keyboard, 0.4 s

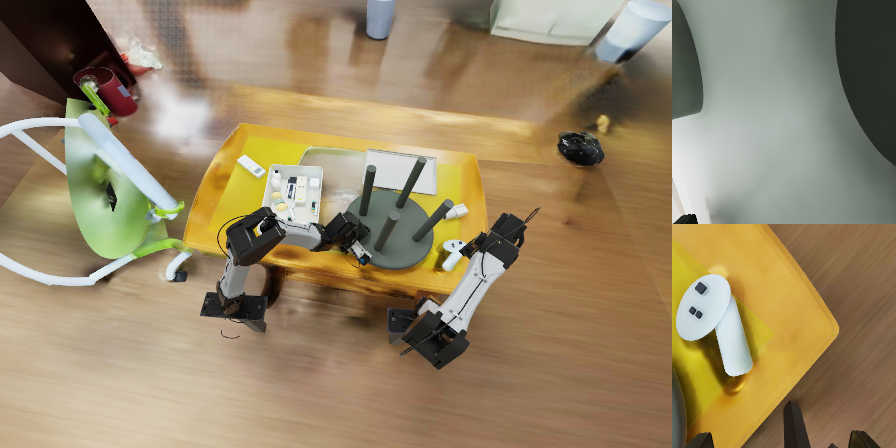R 443 797 317, 36 91 22, 55 -1 -84, 64. L 110 965 477, 62 69 36, -60 72 -35, 79. Camera 1433, 2 88 48, 100 -2 0

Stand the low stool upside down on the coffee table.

L> a28 r1 s16 k2 j4
